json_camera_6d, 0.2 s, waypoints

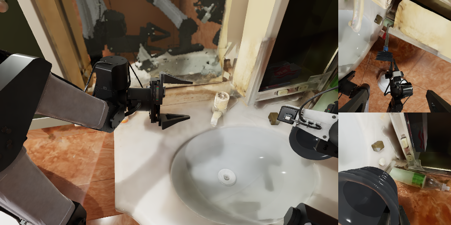R 349 20 466, 30 -18 94, 23 -94 -26, 11. L 41 -31 524, 99 0 14, 5 -96 -29, 85. Camera 543, 0 -67 -74
{"right": {"position": [0.349, 0.020, 0.466], "rotation": [-0.928, -0.289, 0.237, 0.227, -0.939, -0.257], "gripper": 0.011}, "left": {"position": [0.041, -0.031, 0.524], "rotation": [-0.133, -0.294, 0.946, 0.045, -0.956, -0.291], "gripper": 0.085}}

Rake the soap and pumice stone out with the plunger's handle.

{"right": {"position": [0.343, 0.027, 0.457], "rotation": [-0.930, -0.284, 0.231, 0.237, -0.948, -0.214], "gripper": 0.000}, "left": {"position": [0.041, -0.031, 0.524], "rotation": [-0.133, -0.293, 0.947, 0.046, -0.956, -0.289], "gripper": 0.085}}
